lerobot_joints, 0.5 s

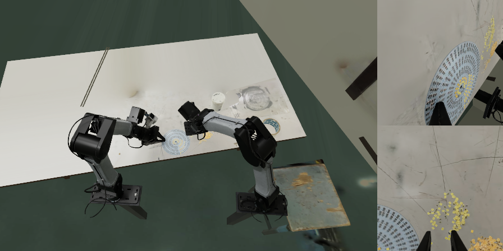R joints 47 117 79 -34 11 30, 327 -8 34, 35 9 -93, 26 -97 1, 24. L joints -12 100 37 -8 43 -25, 269 139 14, 11 -71 -70, 5 -69 72, 0. Camera -182 4 1000, 48 1 -88, 6 -100 2
{"right_j1.pos": 47.1, "right_j2.pos": 117.0, "right_j3.pos": 78.9, "right_j4.pos": -34.2, "right_j5.pos": 11.4, "right_j6.pos": 29.9, "right_grip.pos": 26, "left_j1.pos": -11.6, "left_j2.pos": 99.5, "left_j3.pos": 37.1, "left_j4.pos": -7.9, "left_j5.pos": 42.7, "left_j6.pos": -25.1, "left_grip.pos": 0}

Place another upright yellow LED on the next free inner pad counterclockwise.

{"right_j1.pos": 47.1, "right_j2.pos": 117.1, "right_j3.pos": 77.8, "right_j4.pos": -32.4, "right_j5.pos": 11.4, "right_j6.pos": 29.7, "right_grip.pos": 8, "left_j1.pos": -11.6, "left_j2.pos": 99.5, "left_j3.pos": 37.1, "left_j4.pos": -7.9, "left_j5.pos": 42.7, "left_j6.pos": -25.1, "left_grip.pos": 0}
